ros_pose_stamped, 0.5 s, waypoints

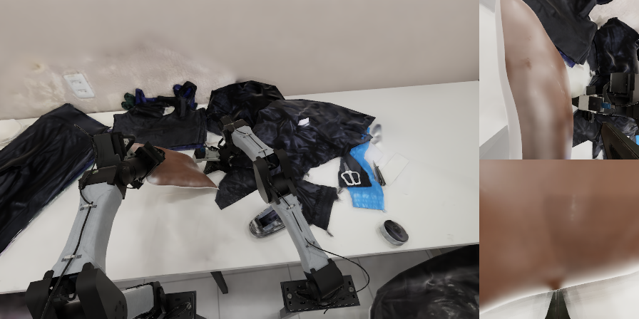R 445 88 13, -25 72 -64, 95 32 -1, 0. L 373 223 208, 68 -21 -71, 38 -73 57, 81. Camera -82 -14 837, 57 -3 -82, -9 -100 -3
right_pose: {position: {x: 0.4448, y: 0.0882, z: 0.0133}, orientation: {x: -0.531, y: -0.735, z: -0.245, w: 0.344}}
right_gripper: {position: 0.0000}
left_pose: {position: {x: 0.3727, y: 0.2231, z: 0.2081}, orientation: {x: 0.876, y: 0.293, z: 0.311, w: 0.221}}
left_gripper: {position: 0.0808}

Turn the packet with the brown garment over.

right_pose: {position: {x: 0.4417, y: 0.0916, z: 0.0114}, orientation: {x: -0.529, y: -0.738, z: -0.238, w: 0.344}}
left_pose: {position: {x: 0.3627, y: 0.2347, z: 0.2066}, orientation: {x: 0.855, y: 0.319, z: 0.343, w: 0.223}}
left_gripper: {position: 0.0803}
